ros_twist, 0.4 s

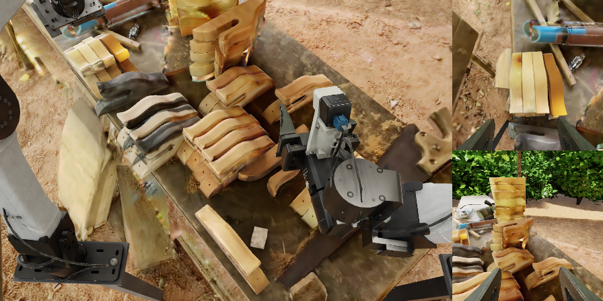R 206 -8 240, 98 19 -1, 19 -98 2, 62. L 453 447 191, 40 36 -84, 63 -78 -3, 69. Camera -97 95 657, 47 3 -88, 4 -100 -2

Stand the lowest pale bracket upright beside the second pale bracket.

right_twist: {linear: {x: 0.000, y: 0.000, z: 0.000}, angular: {x: 0.00, y: 0.00, z: 0.00}}
right_gripper: {position: 0.063}
left_twist: {linear: {x: -0.001, y: 0.000, z: 0.000}, angular: {x: 0.00, y: -0.01, z: 0.00}}
left_gripper: {position: 0.070}
